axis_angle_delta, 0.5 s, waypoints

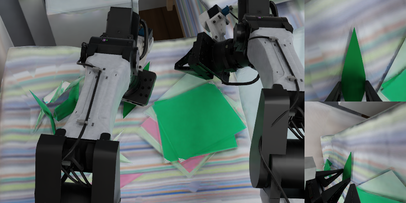R 537 -152 61, 37 68 -64, -16 -63 -76, 0. L 521 -51 19, 26 -18 -95, -54 -84 2, 39. Camera 63 13 810, 47 -11 -87, -22 -98 0

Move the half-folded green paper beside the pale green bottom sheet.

right position: 0.0 0.0 0.0
left position: 0.3 0.1 -0.5; rotation: 0.01 -0.27 0.96 1.0; gripper: 3.3
